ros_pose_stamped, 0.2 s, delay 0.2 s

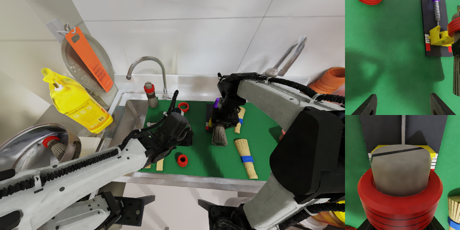R 346 -191 77, -9 1 -100, -12 -99 1, 53. L 292 -30 87, 52 -44 -73, -15 -89 42, 62. Camera 78 -2 556, 55 7 -83, 7 -100 -3
right_pose: {position: {x: 0.3462, y: -0.1906, z: 0.0765}, orientation: {x: -0.997, y: 0.061, z: 0.046, w: 0.000}}
right_gripper: {position: 0.0531}
left_pose: {position: {x: 0.2921, y: -0.0302, z: 0.0870}, orientation: {x: 0.931, y: -0.011, z: 0.283, w: 0.231}}
left_gripper: {position: 0.0618}

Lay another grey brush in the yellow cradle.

right_pose: {position: {x: 0.3478, y: -0.1924, z: 0.0561}, orientation: {x: -0.998, y: 0.061, z: 0.027, w: -0.001}}
right_gripper: {position: 0.0127}
left_pose: {position: {x: 0.2921, y: -0.0302, z: 0.0870}, orientation: {x: 0.931, y: -0.010, z: 0.282, w: 0.232}}
left_gripper: {position: 0.0616}
